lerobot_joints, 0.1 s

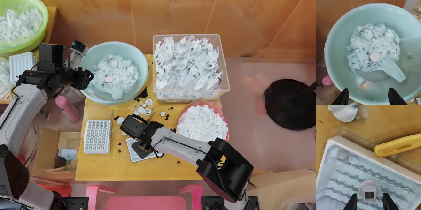R joints 55 112 74 -43 2 13, 226 0 27, 11 10 -99, 66 -75 0, 35. L joints -7 99 85 -37 12 14, 455 220 193, 57 -27 -77, -42 -91 1, 54. Camera 8 -32 927, 40 -2 -92, 0 -100 2
{"right_j1.pos": 54.9, "right_j2.pos": 111.9, "right_j3.pos": 73.7, "right_j4.pos": -43.4, "right_j5.pos": 2.1, "right_j6.pos": 13.2, "right_grip.pos": 37, "left_j1.pos": -7.0, "left_j2.pos": 99.4, "left_j3.pos": 84.6, "left_j4.pos": -37.5, "left_j5.pos": 11.6, "left_j6.pos": 13.8, "left_grip.pos": 57}

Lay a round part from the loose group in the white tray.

{"right_j1.pos": 55.0, "right_j2.pos": 106.5, "right_j3.pos": 82.1, "right_j4.pos": -57.0, "right_j5.pos": 2.1, "right_j6.pos": 13.4, "right_grip.pos": 38, "left_j1.pos": -7.0, "left_j2.pos": 99.4, "left_j3.pos": 84.6, "left_j4.pos": -37.5, "left_j5.pos": 11.6, "left_j6.pos": 13.8, "left_grip.pos": 58}
